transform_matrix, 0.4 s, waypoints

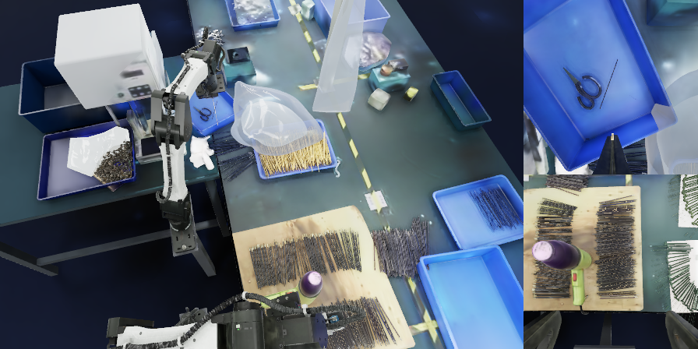R 269 -225 304, 47 0 -88, -1 -100 0, 93. L 187 622 135, 4 30 -95, 100 -2 3, 0. Camera 173 -254 1087, 11 47 -88, 97 -23 0
right matrix: 0.880 -0.007 0.474 0.269 -0.007 -1.000 -0.002 -0.225 0.474 -0.002 -0.880 0.304; gripper: 0.093
left matrix: 0.014 0.999 0.038 0.187 0.952 -0.025 0.305 0.622 0.306 0.032 -0.952 0.135; gripper: 0.000

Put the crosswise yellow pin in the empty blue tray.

right matrix: 0.880 -0.007 0.474 0.269 -0.007 -1.000 -0.002 -0.225 0.474 -0.002 -0.880 0.303; gripper: 0.094
left matrix: 0.050 0.999 0.014 0.193 0.961 -0.052 0.272 0.707 0.272 0.000 -0.962 0.075
